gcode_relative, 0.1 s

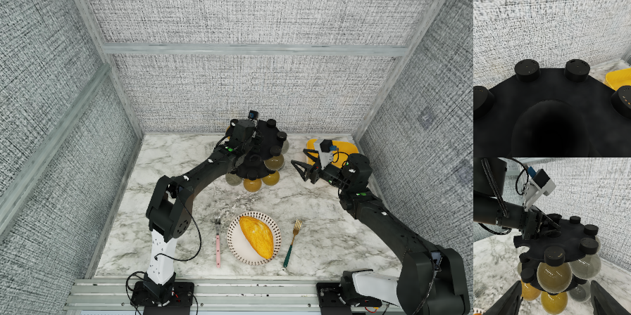R 373 -158 280, 70 70 -12, 71 -71 -2, 68. L 521 -4 245, 84 -35 -40, -38 -92 1, 37. Camera -126 66 888, 63 0 -77, 0 -100 0

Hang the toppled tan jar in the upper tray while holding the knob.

T1 G91 G1 X0.0 Y0.0 Z0.0 A0.0 B0.0 C0.0 S67.9
T2 G91 G1 X0.0 Y0.0 Z0.0 A0.0 B0.0 C0.0 S31.7
